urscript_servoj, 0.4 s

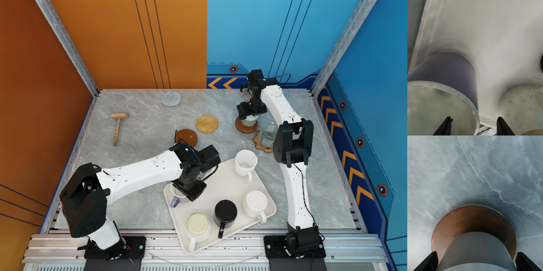R joints 10 146 138 -68 -3 -10, 539 -202 60, 23 8 -97, 34 -94 0, 72. L joints -57 98 75 -68 0 -16, 165 53 98, -1 2 -100, -65 -76 0, 42. Camera -90 1 847, 55 0 -84, 0 -100 0
servoj([0.1700, 2.5503, 2.4034, -1.1802, -0.0437, -0.1707]) # right
rq_move(57) # right
servoj([-0.9863, 1.7110, 1.3011, -1.1797, 0.0026, -0.2869]) # left
rq_move(140) # left

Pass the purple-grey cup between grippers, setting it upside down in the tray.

servoj([0.1767, 2.5938, 2.3672, -1.1160, -0.0397, -0.1649]) # right
rq_move(170) # right
servoj([-0.9896, 1.7379, 1.2155, -1.0536, 0.0044, -0.2898]) # left
